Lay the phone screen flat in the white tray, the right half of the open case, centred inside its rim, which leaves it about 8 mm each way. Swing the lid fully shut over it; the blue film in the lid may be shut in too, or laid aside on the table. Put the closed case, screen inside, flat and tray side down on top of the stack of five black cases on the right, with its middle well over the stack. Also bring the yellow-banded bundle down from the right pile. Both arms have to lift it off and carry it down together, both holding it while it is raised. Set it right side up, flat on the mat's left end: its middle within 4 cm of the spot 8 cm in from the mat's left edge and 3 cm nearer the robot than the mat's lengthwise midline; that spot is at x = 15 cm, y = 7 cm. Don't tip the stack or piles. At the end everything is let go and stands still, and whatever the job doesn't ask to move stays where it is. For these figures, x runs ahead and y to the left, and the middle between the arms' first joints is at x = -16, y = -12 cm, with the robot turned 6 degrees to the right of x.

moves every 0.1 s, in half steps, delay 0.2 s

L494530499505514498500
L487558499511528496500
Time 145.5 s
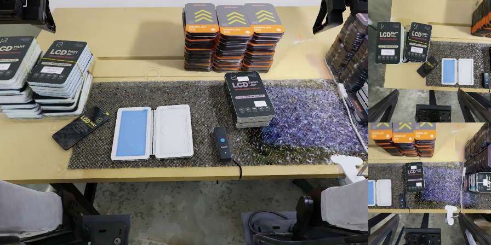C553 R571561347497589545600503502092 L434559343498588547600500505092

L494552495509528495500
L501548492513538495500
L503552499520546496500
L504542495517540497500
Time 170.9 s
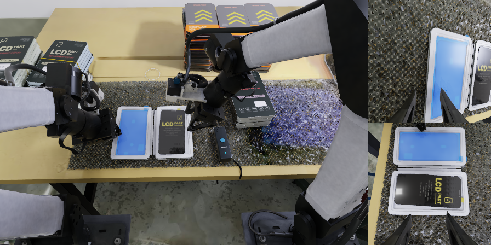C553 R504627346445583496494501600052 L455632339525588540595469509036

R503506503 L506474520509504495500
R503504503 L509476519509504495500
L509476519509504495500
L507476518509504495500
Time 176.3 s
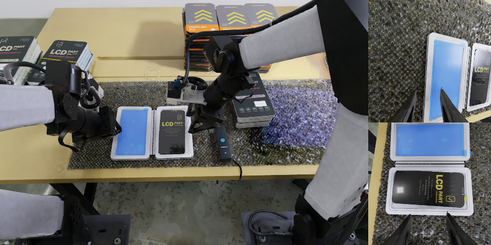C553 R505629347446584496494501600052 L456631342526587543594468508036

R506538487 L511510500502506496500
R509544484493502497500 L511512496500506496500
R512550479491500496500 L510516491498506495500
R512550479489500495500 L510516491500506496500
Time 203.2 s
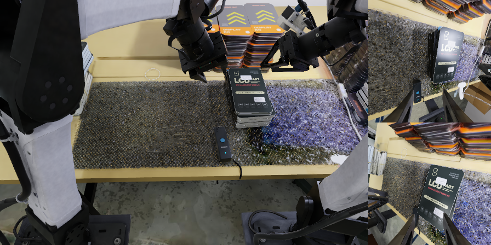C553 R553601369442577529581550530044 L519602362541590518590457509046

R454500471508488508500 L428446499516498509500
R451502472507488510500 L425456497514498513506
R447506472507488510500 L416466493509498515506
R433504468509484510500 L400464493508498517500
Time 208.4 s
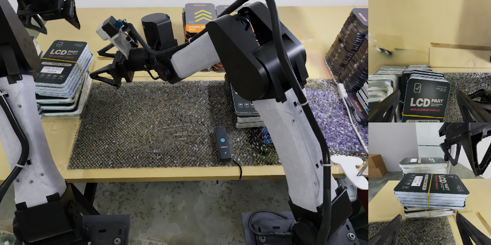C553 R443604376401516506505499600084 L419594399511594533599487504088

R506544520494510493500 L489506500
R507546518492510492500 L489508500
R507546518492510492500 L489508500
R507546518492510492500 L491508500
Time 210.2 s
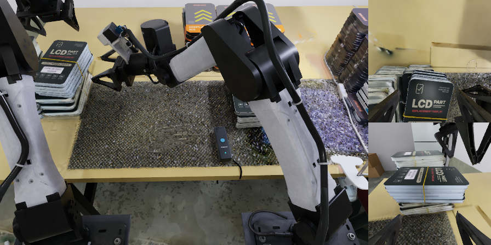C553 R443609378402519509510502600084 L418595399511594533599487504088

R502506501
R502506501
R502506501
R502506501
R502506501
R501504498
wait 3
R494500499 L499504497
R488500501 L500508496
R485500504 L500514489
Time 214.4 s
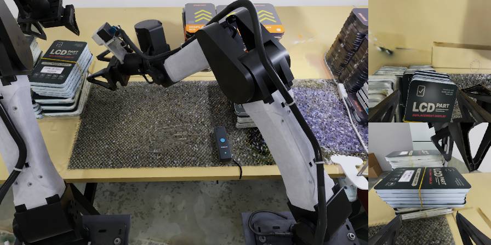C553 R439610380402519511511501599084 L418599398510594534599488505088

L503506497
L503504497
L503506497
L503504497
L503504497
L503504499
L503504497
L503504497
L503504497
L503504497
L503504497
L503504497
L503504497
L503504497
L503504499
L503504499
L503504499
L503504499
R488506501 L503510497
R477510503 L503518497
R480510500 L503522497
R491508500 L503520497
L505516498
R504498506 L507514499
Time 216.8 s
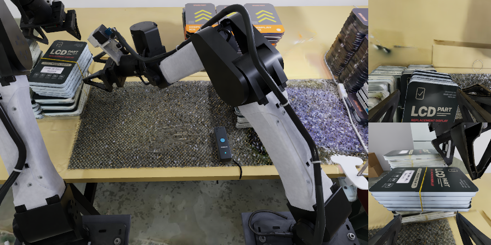C553 R436612379402519509510501600084 L418602397510594533599488505088

R502500505 L517508501
R502500505 L528504501500502496500
R502500505 L539502502499504493500
R502500505 L547502503500504491500
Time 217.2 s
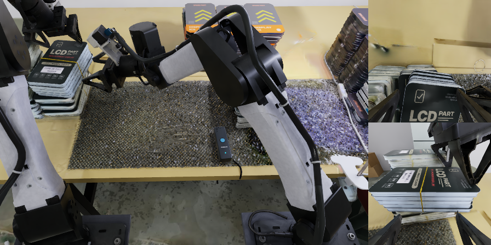C553 R436611379402519510510501600084 L418604397510594533599488505088

R502500505 L557502504500506491500
R503502503 L561502505500506491500
R503500503 L555502505500506491500
R503502503 L550502505500506489500
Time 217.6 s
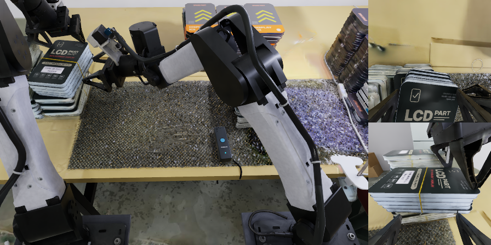C553 R436611379402519510510501599084 L421604397511594533599487505088

R504500502 L555504505499508487500
L562504504498510484500
L559504505498510484500
L555504505498508486500
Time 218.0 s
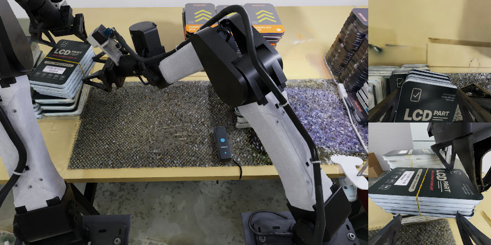C553 R436611379402519510510501599084 L423603397512594533599486504088

L524506504500502496500
L496504505501496503500
L495506502
L492504499
L492504494
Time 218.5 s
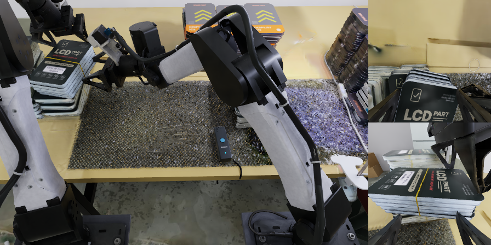C553 R436611379402519510510501599084 L423604397511594533599487504088

L488502477497498492500
L490500465497498483500
L494500469499500482500
L504500471499502478500
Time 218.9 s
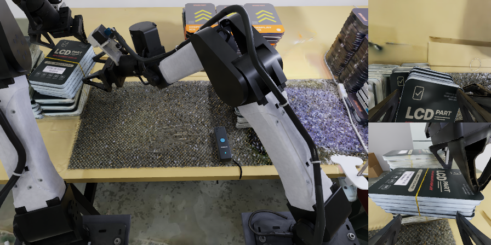C553 R436611379402519510510501599084 L420604394512594532599485507088

L511500474499506478500
L513502475500506476500
L511500481500506480500
L512500483501506483500
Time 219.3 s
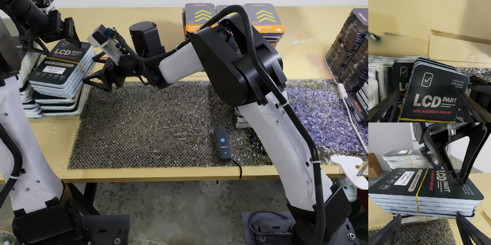C553 R436611379402519510510501599084 L419604389521593532597476509088

L514502484501506487500
L510506483500504489500
L507508484502504490500
L505506489501504492500
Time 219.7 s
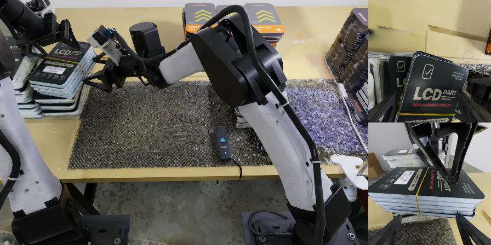C553 R436612379402519510510501599084 L420605386526591531595470508088

L503506493501504494500
L502508495
L502510495
L502510495
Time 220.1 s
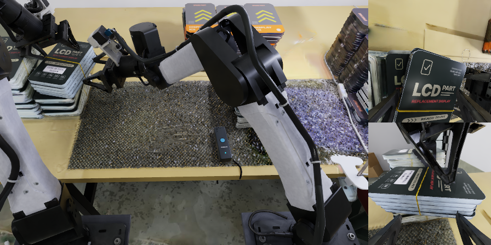C553 R436612379402520510510502599084 L420604386528590532595468507088

L502510496
L502510496
L502510496
L502510496
L502510496
L502510496
L502510496
L500510496
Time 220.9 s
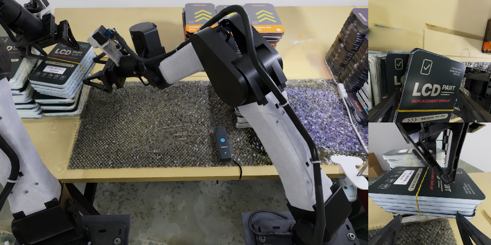C553 R436612379402520510510502599084 L420604386529590533594468506088

L500512496
L500512496
L500512496
L500512496
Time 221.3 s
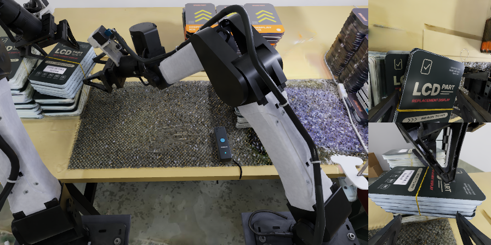C553 R436612379402520510511502599084 L420604386529590533594467506088

L500512496
L499512497
L499512497
R492500494501506503500 L515510496493504497500
R484500486502514505500 L528506495491510496500
R483502484500512504500 L543506493491512491500
R481498478498506504500 L554506498492510488500
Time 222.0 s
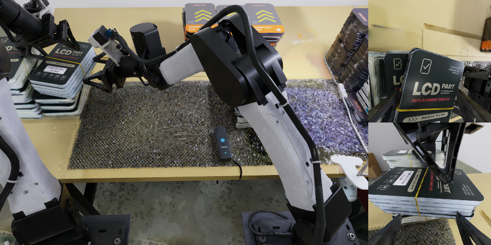C553 R437612380402517513514499599084 L421604384531590531594467505088

R481486478 L566504499492510483500
R479480473501498503500 L581504495491512476500
R475474472503496503500 L586504494489512475500
R474468475506496505500 L587502497490512474500
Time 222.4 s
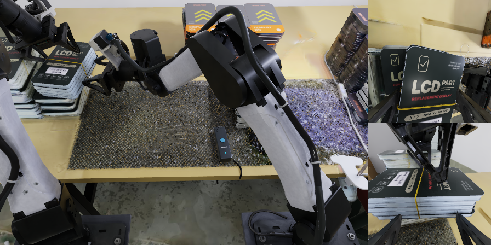C553 R436613379403517516517501599084 L422604383531591529594467503089

R470454478509496509500 L590498499492510474500
R468438479513494510500 L591494501493510473500
R466424478515494515500 L595484503495510472500
R466408478517494521500 L598474506496510470500
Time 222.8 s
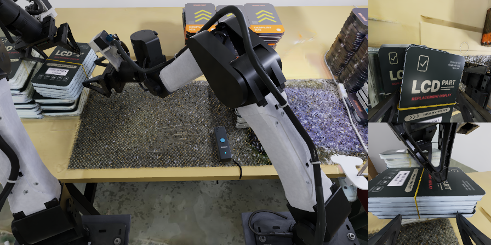C553 R437613378403517516517501599084 L422604382532591528594467502089

R467400476518494523500 L602464506496512470500
R467396476515496524500 L610458510498512466500
R470396478512496523500 L611458512500512465500
R472396479512498523500 L612458515500512465500
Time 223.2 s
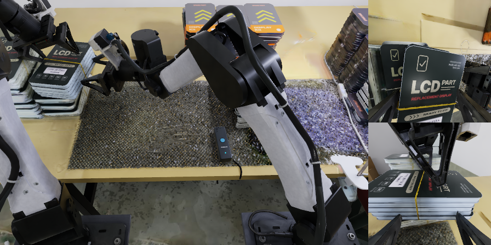C553 R436610378402511515515498599084 L421602381530592526595468503089

R472394479512498523500 L612458515500512465500
R474392480513498521500 L613458517500512465500
R474400480512498518500 L611468517500512465500
R474404480512498516500 L611476517498512464500
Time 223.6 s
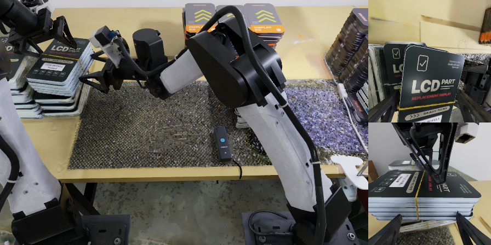C553 R436607378401506515515498599084 L422598381530592526595468503089

R474408480511498516500 L611480517498512464500
R474408480512498516500 L611482517500512465500
R474408480513498515500 L611482517500512465500
R473408481513498515500 L611482517500512465500
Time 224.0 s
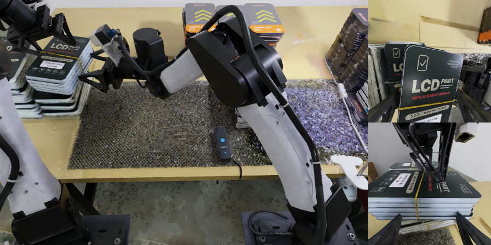C553 R436606377401506515515499599084 L422597381530592526595468503089

R473408481513498515500 L611482517500512465500
R473408481513498515500 L611482517500512465500
R489398466515498515500 L623474498500512465500
R503388453514498517500 L636468480502512466500
R516390439516498518500 L646466462502512466500
R503390453518496519500 L636454475508510468500
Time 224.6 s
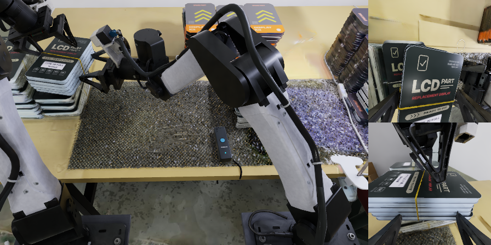C553 R438607375401507516516500599084 L424599379531592523594467503089

R508406453515498515500 L637450473508510467500
R517422446513498515500 L643462463507510466500
R510428454512498512500 L638466472505510465500
R514430454512498512500 L637464469507510466500
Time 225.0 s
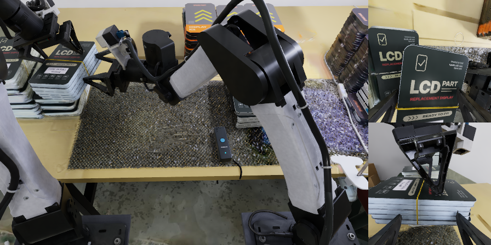C553 R444602369401504516516498599084 L430599372530592524595468502089

R522434446512498512500 L642464461507510464500
R533440436512498512500 L651466447507510466500
R535446437513498510500 L646468447507510466500
R533454440512498508500 L644474448507510466500
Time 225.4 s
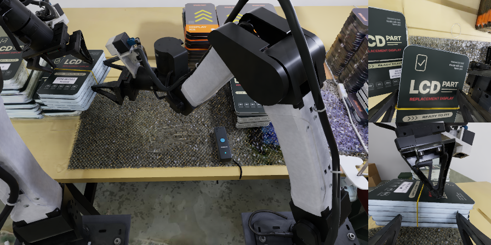C553 R452602361401503516516498599084 L437600364530592524595468502089

R525472448511496505500 L635494453505510465500
R518486455514496502500 L628510459505508465500
R507508464512496499500 L618520467502508466500
R502522470512496497500 L610522470500510465500
